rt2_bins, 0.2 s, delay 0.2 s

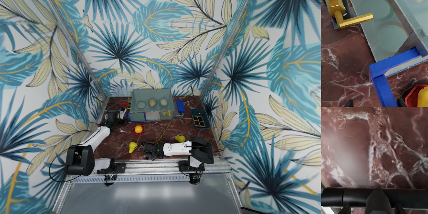R 100 8 38, 21 30 -93, 83 -56 1, 49. L 365 237 128, 66 -28 -69, -33 -94 6, 48. Camera -105 -34 923, 60 -4 -80, -3 -100 3

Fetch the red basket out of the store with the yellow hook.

0 131 127 128 129 128 126 121 128 128 128 128 128 128 125
